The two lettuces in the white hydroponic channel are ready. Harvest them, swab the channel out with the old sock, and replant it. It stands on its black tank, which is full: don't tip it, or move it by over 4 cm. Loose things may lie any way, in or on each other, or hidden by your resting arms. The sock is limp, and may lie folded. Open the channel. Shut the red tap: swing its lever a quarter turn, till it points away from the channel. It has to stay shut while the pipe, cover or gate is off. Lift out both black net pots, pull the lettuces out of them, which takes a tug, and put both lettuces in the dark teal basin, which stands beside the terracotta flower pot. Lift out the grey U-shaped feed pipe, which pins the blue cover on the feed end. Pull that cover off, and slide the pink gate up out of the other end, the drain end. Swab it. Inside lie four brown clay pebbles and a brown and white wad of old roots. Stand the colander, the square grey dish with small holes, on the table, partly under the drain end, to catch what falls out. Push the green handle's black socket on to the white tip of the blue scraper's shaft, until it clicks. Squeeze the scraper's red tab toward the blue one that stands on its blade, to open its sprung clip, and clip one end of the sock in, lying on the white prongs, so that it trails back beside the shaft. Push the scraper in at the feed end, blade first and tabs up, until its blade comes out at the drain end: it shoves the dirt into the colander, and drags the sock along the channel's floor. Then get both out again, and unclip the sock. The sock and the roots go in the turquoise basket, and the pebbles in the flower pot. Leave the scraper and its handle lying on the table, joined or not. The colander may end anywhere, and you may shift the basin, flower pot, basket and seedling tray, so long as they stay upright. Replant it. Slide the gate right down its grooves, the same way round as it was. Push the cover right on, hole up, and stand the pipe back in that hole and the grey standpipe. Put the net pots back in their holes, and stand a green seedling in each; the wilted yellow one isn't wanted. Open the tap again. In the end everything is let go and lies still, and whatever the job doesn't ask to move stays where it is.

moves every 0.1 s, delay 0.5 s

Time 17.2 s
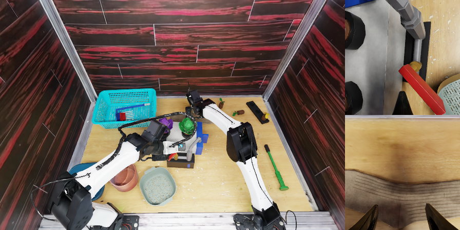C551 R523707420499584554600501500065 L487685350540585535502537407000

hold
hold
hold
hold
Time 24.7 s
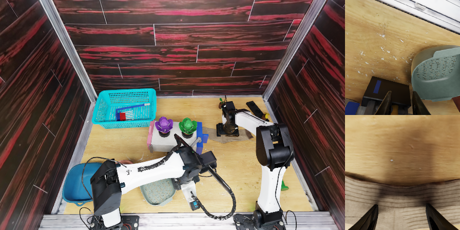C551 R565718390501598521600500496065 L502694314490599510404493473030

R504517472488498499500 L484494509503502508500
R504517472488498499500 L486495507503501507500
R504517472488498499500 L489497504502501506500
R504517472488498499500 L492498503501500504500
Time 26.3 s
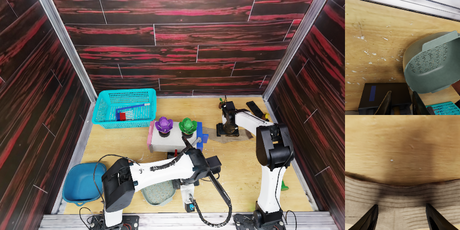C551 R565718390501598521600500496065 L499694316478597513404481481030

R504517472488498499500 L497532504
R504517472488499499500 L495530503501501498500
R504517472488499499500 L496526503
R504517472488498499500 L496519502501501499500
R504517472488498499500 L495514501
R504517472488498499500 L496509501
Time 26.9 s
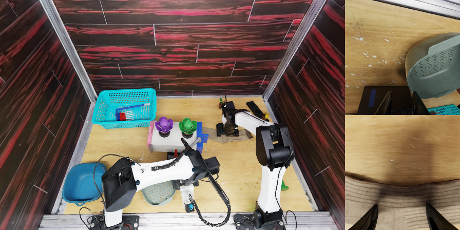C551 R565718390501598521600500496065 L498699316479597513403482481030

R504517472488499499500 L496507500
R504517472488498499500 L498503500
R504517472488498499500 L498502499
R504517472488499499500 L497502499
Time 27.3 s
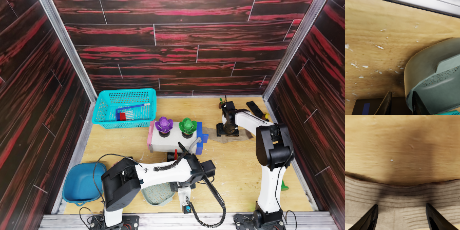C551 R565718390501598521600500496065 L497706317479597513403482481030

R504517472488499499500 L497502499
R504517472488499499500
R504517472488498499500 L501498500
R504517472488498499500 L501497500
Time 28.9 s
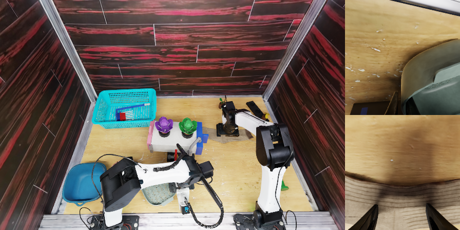C551 R565718390501598521600500496065 L495708317479597514403481482004

R504517472488499499500 L495476496498496502497
R504517472488499499500 L494466494499487498497
R504517472488498499500 L491461491500479494497
R504517472488499499500 L486461486501467487497
R504517472488499499500 L484462483502459482497
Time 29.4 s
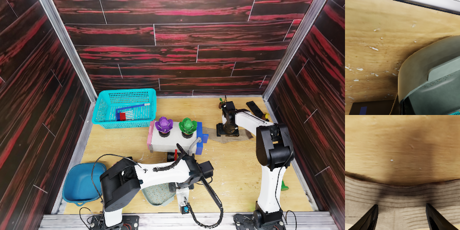C551 R565718390501598521600500496065 L495707317479597514403482482004

R504517472488499499500 L477465479500451480497
R504517472488499499500 L470471476497447481497
R504517472488499499500 L465473476494443482497
R504517472488499499500 L464472477492442482497
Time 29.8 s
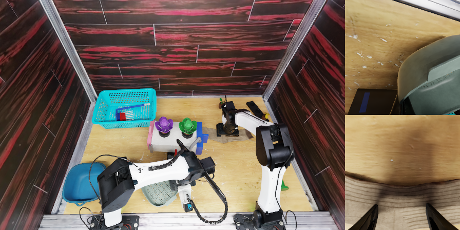C551 R565718390501598521600500496065 L496700317483598513405487472004

R504517472488499499500 L462469478490441483497
R504517472488499499500 L461469479488441484497
R504517472488498499500 L461469482487440485497
R504517472488499499500 L460470484485440486497
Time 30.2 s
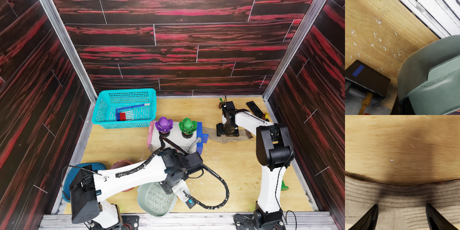C551 R565718390501598521600500496065 L489686311503599512430510429004

R504517472488499499500 L462471489485440487497
R504517472488499499500 L465468494487441486497
R504517472488499499500 L469468501489442485497
R504517472488499499500 L471470506491443484497
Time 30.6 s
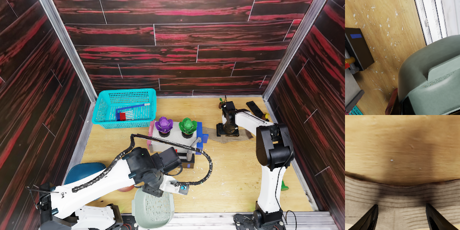C551 R565718390501598521600500496065 L478673307517598511481514403004

R504517472488499499500 L473473514493444484497
R504517472488499499500 L476474520495445484497
R504517472488499499500 L475475525497446484497
R504517472488499499500 L474476527499446483497
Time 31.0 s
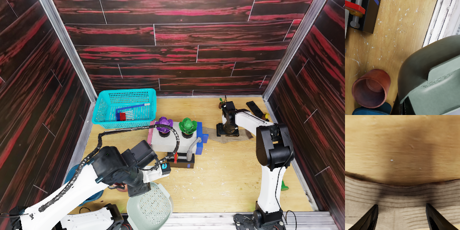C551 R565718390501598521600500496065 L466665306523597512534503406004

R504517472488499499500 L469479527500446484497
R504517472488499499500 L467481527500446484497
R504517472488498499500 L464484527500446485497
R504517472488499499500 L463486526499446484497
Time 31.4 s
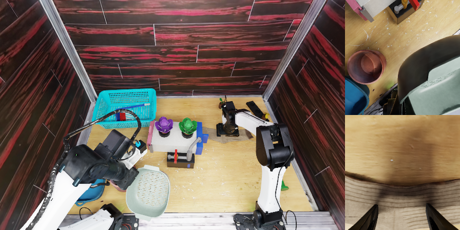C551 R565718390501598521600500496065 L454655312526593524585490448004

R504517472488499499500 L463493527496447483497
R504517472488499499500 L463499528495447482497
R504517472488499499500 L467510535493451480497
R504517472488499499500 L471517542494454479497
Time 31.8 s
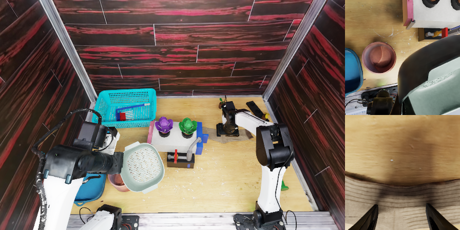C551 R565718390501598521600500496065 L442650319519590539597477505004

R504517472488499499500 L480531555494463481497
R504517472488499499500 L488543563494470482497
R504517472488499499500 L499555564493480485497
R504517472488499499500 L506558563494487488497
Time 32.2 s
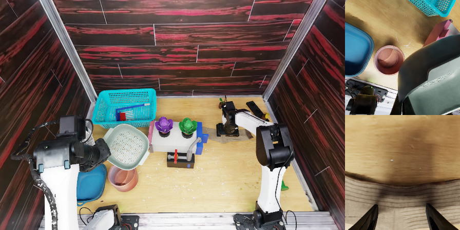C551 R565718390501598521600500496065 L429650326511592539574467558004

R504517472488499499500 L512554551494494491497
R504517472488499499500 L514550540493498493497
R504517472488499499500 L510530525497499496497
R504517472488499499500 L507514515
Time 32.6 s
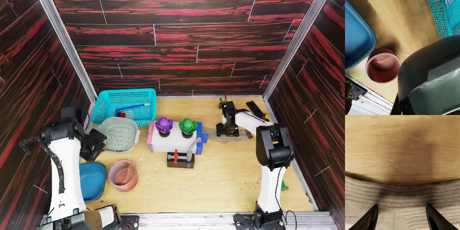C551 R565718390501598521600500496065 L423662339515594529547467582004

R504517472488499499500 L503515513505499499497
R504517472488499499500 L501524514507499500497
R504517472488499499500 L502536512506500500497
R504517472488499499500 L502539512506500500497
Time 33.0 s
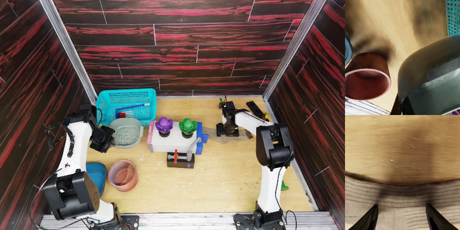C551 R565718390501598521600500496065 L426681353523596517539475589004

R504517472488499499500 L502538507504500500497
R504517472488499499500 L503538502502500499497
R504517472488499499500 L503527502
R504517472488498499500 L503516505
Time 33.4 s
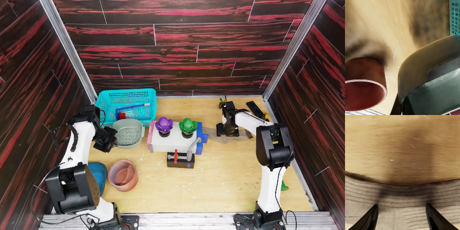C551 R565718390501598521600500496065 L426686354523595518538474589004

R504517472488499499500 L503506507
R504517472488499499500 L503503506
R504517472488499499500 L503504503
R504517472488499499500 L503504502
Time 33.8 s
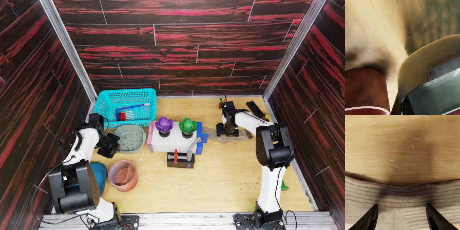C551 R565718390501598521600500496065 L426698353524595518538474589004

R504517472488499499500 L503504501
R504517472488499499500 L503503500
R504517472488499499500 L502502500
R504517472488499499500
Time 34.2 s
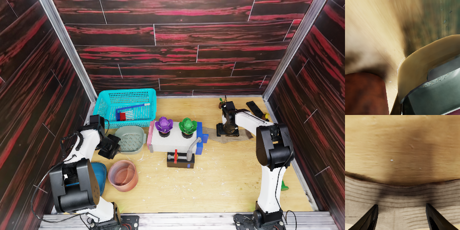C551 R565718390501598521600500496065 L426699355524595520538472588004

R504517472488499499500
R504517472488499499500
R504517472488499499500
R504517468487499500500 L502505499498503500497
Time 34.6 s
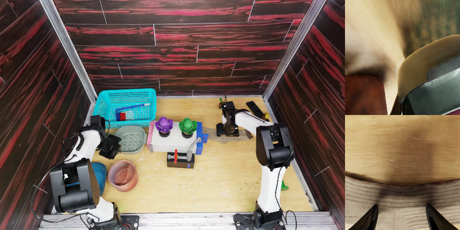C551 R565718390501598521600500496065 L427700355524595520538471588004

R504516463486499501500 L503510499496506499497
R504516448486499501500 L506515499495507499497
R504515434486499500500 L508516500495508499497
R504515423485499500500 L513511503497506499497
R503515422485499500500 L517508505499504499497
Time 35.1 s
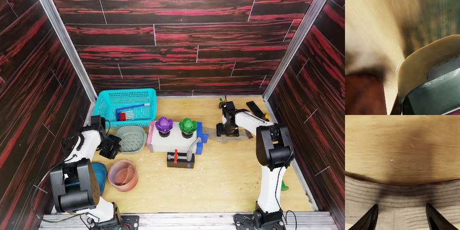C551 R565718390501598521600500496065 L427700355524595520538471588004

R502514424485499500500 L522503505
R500513423486499500500 L526501505501499500497
R499513422486499500500 L529500503
R499512421486499500500 L529499502500497500497
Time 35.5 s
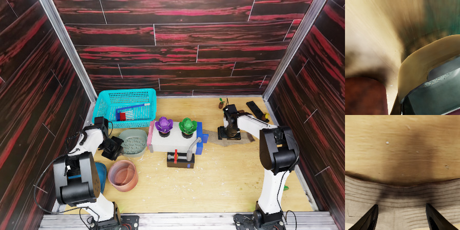C551 R566717383501598521600500496065 L429706354527596513541477588004

R498511423486500500500 L527498503501497500497
R497511423486500500500 L526498503501497501497
R494510424487501500500 L522498502501498501497
R493509425487502500500 L519498501501499501497
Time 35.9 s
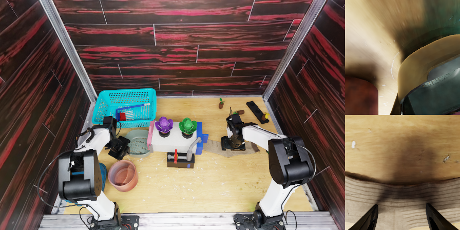C551 R567717366500598518600500496065 L437708356528595511545477586004

R488508429488503500500 L509498501
R485507433489504500500 L502498501
R480507438490505500500 L497498501501498502525
R478506442492506500500 L495499501501499503525
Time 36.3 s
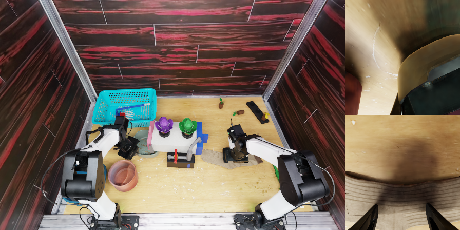C551 R566717348500599516600501497065 L449708356530595510546476586004

R474505447493506500500 L496498501501499503519
R473505450494506500500 L495498500
R471504454495507500500 L496498500
R471503457496507500500 L497498500
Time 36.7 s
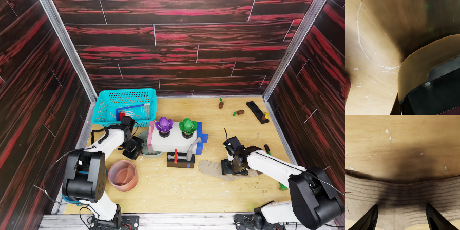C551 R561717335499599514600501498065 L452708356530595510545476586007

R470503459496506500500 L498498501
R468503461496505500500 L499497501
R473503468496504500500 L494486494499502501500
R478502474497503500500 L488474488497504502500
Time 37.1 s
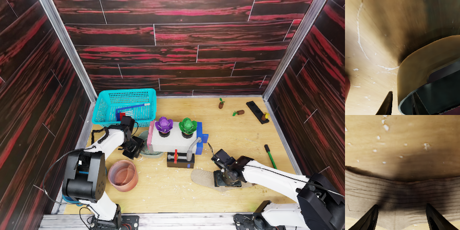C551 R548717321498599513600502500065 L452708356529595511545476586028

R492503483497503499500 L475459495502507505500
R500503489497502498500 L463449506507509507500
R504503493497502498500 L450449523512512511500
R504503493497501498500 L444453534514515515500
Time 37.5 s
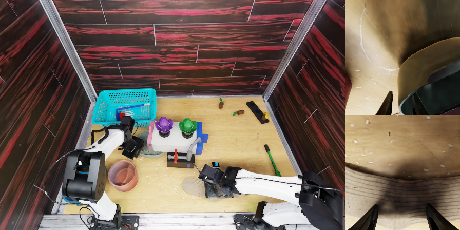C551 R537717310498599513600502502065 L451708356528595511545476586028

R504503493497500498500 L445462547513519517524
R504503493497500498500 L447471555511521519524
R504503493497500498500 L451483564508524521513
R504503493497500498500 L453490570507525522500
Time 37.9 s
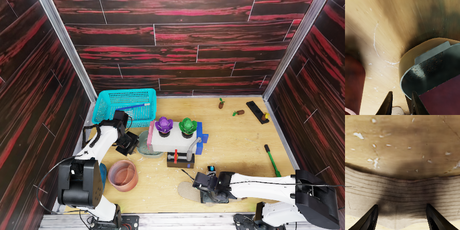C551 R535717307498599513600502500065 L442693358524596518550472582028

R504502494497500498500 L456499576508528524500
R504502494498500498500 L458508579508529525500
R505502495498500498500 L463525575506529526500
R505502495498500498500 L467537573507529527500
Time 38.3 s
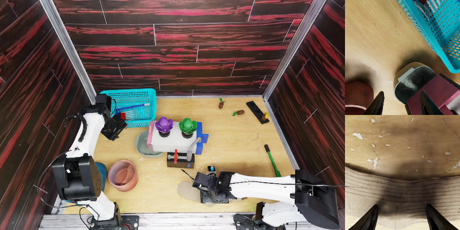C551 R535718307498599513600502500065 L426680376511594531566470569051

R505502495498500498500 L476547555503525522500
R504502495498500498500 L483551540501520517500
R505502496498500498500 L489532527502513511500
R505502496498499498500 L492515520503508507500
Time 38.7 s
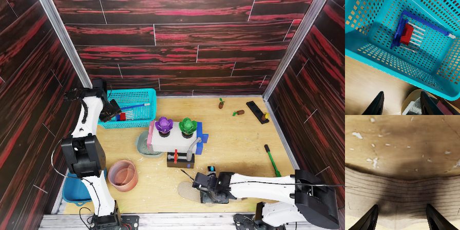C551 R535718307498599513600502499065 L414680400499593538586482547051

R505502496 L494506514503505504500
R504502497 L496506510502504502500
R504502497 L497507510502503502500
R504502497 L498507509502502501500
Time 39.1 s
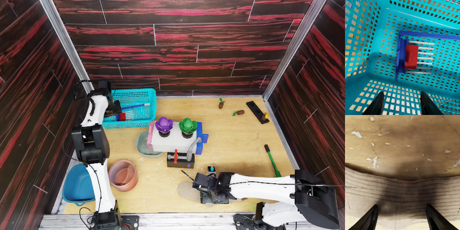C551 R535718307498599513600502499065 L409695412491592538596498529051

R504502497 L498507508
R504502497 L498507505
R504502497 L499504502
R504502497 L499498502
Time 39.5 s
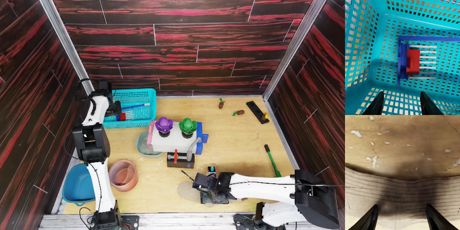C551 R535718307498599513600502499065 L408695413490591540597500525051

R504502497 L499496501
R504502497 L499496500
R504502497 L499496500
R504502497 L499497500
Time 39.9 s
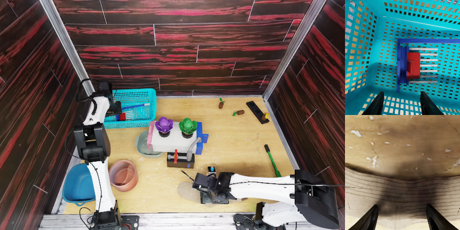C551 R535718307498599513600502499065 L408697415490591540597500524051

R504502497 L499497500
R504502497 L499497499
R504502497 L499498499
R504502497 L500498499
R504502497 L500498499
R504502497 L501498500
R504502497 L501498500
R504502497 L501498500
R504502497 L501498499
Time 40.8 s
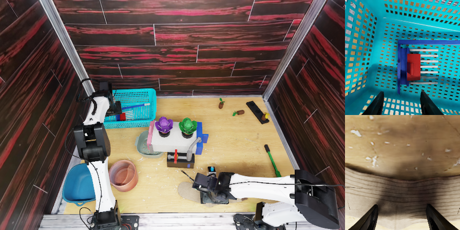C551 R535718307498599513600502499065 L407697415490591541597500524051

R504502497
R504502497
R504502497 L499504505
R504502497 L499509510501501501500
R504502497 L498520515
R504502497 L497536518
R504502497 L497546517
R504502497 L497547515
R504502497 L497536510
R504502497 L498526509499501500500
R504502497 L498518506
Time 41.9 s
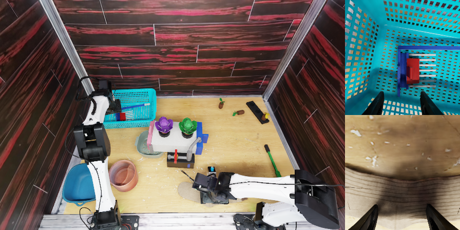C551 R535718307498599513600502499065 L407697419489589544597500524051

R504502498 L498517504
R504502497 L498516502
R504502497 L498516502
R504502497 L498516502
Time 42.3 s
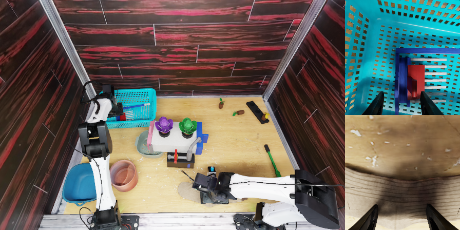C551 R535718307498599513600502499065 L407707421489590542597500524051

R504502497 L498516501
R504502497 L499514500
R504502497 L499509500
R504502497 L500503500
R504502497
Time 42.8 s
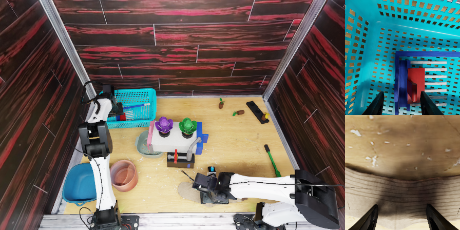C551 R535718307498599513600502499065 L406707422489590542597500524051

R504502497
R504502498
R504502497
R504502497
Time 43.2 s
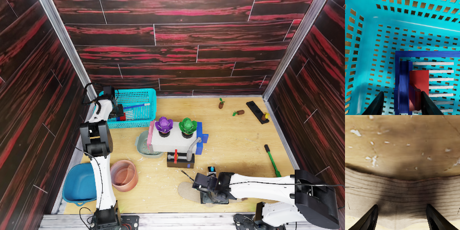C551 R535718307498599513600502499065 L406711422490591541597501524051

R504502497 L500501499500500500460
R504502498 L500501499500500500460
R504502497 L500501498500500500466
R504502497 L502502497499500500484
R504502498 L502502497499500500485
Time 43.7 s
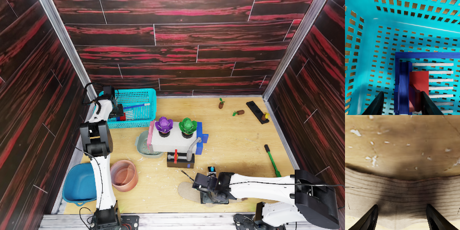C551 R535718307499599513600502499065 L406711422489591541597501524051

R504502498 L502501497499500500485
R504502497 L502501497499500500485
R504502498 L501495493497500500490
R504502497 L500489489495500500490
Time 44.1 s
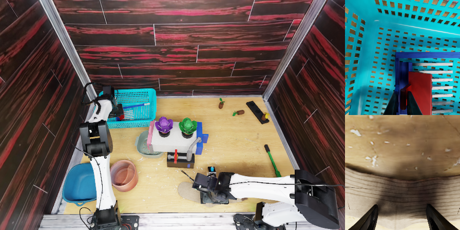C551 R535718307499599513600502499065 L405711423490590542597500524016

R504502497 L497478488495500500490
R504502498 L495465488496500500490
R504502498 L487448490500498500490
R504502498 L478433494505497501490
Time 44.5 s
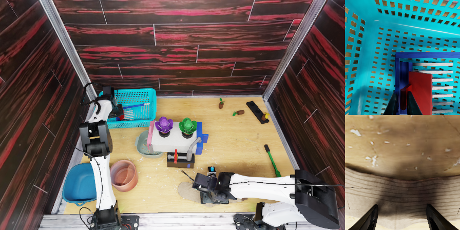C551 R535718307499599513600502499065 L405711423490590542597500524016

R504502498 L468416494511494502490
R504502498 L462402491514493503490
R504502497 L462392486517492504490
R504502498 L463389483519492504490
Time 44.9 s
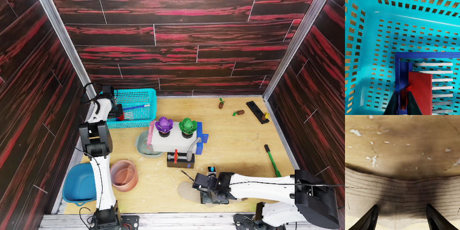C551 R535718307499599513600502499065 L406709420491593537597501523016

R504502498 L466395471518492505490
R504502498 L467401464518491505490
R504502498 L472411453517491505490
R504502498 L476420445515491505490
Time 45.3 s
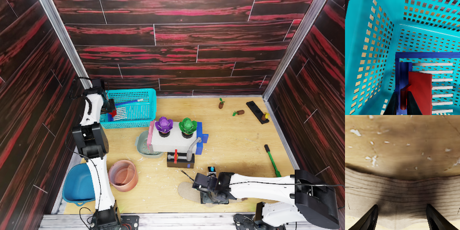C551 R535718307499599513600502499065 L395689417486590542595501530016

R504502498 L483434436513491505490
R504502498 L488441434514492505490
R504502498 L497455427512492505490
R504502498 L502461426512492505490
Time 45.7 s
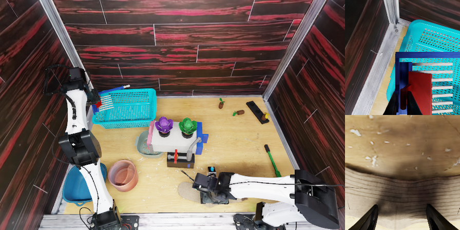C551 R535718307499599513600502499065 L385665408479583552592500538016

R504502498 L511472427510494504490
R504502498 L515481428508494504490
R504502498 L523495430506494501490
R504502498 L529504431504494500490
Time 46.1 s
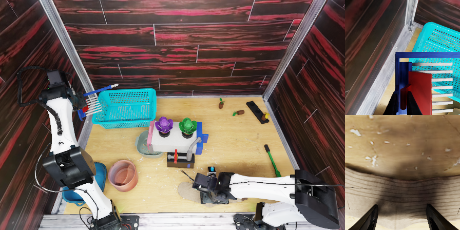C551 R535718307499599513600502499065 L381650382471579554588499548015

R504502498 L535514433502492496490
R504502498 L538520435500490493490
R504502498 L544526441498491491490
R504502498 L549530446497494490490
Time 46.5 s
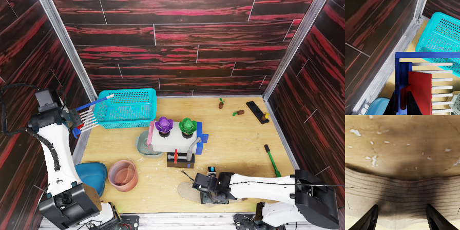C551 R535718307499599513600502499065 L387648356467577554585499553015

R504502498 L554531455496501490490
R504502498 L554530461496506491490
R504502498 L554526470496513493490
R504502498 L553524476496518494490
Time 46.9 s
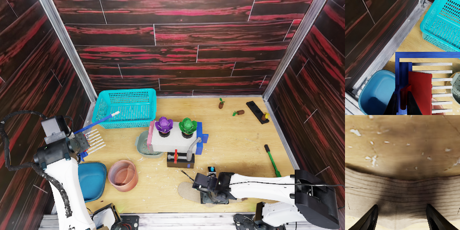C551 R535718307499599513600502499065 L400656334468580551581496558015

R504502498 L550521480496521496490
R504502498 L548518483497522497490
R504502498 L547517485499521497490
R504502498 L546517487500519497490
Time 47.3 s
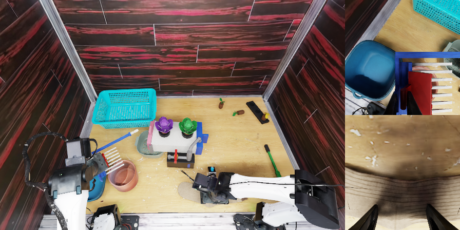C551 R535718307499599513600502499065 L418666322480584550587492549015

R504502498 L549521489501514497490
R504502498 L555524493502509497490
R504502498 L558532499502499499490
R504502498 L558537504503490500490
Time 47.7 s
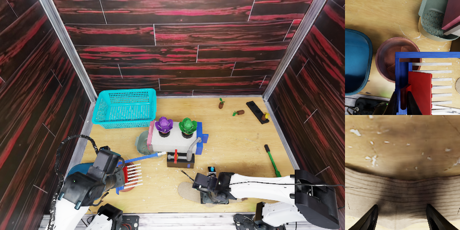C551 R535718307499599513600502499065 L440677315503589546599491512015

R504502498 L547536508505485500490
R504502498 L537534511506484499490
R504502498 L521525510506488498490
R504502498 L510517507505493498490
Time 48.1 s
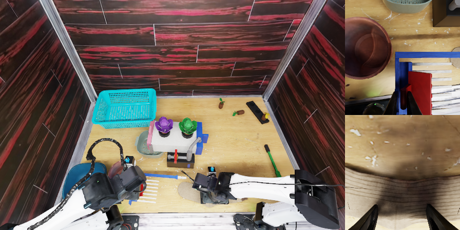C551 R535718307499599513600502499065 L454687309510591539599494489015

R504502498 L505506506504496498490
R504502498 L504499506504497498490
R504502498 L504495506504498498490
R504502498 L502494505504498499490
